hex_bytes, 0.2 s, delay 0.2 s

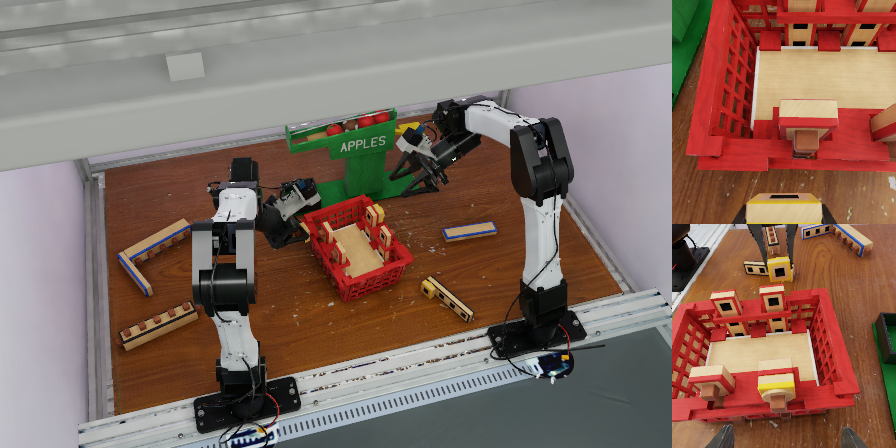R 156 993 1021, -81 46 -36, -36 9 93, 59. L -63 1034 916, 62 71 33, 47 1 -88, 30. Camera 1164, 1 74 67, 100 -1 0

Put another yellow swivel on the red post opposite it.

7F57F882D8057CE7865617FB7FD7FD8088007F2FFF
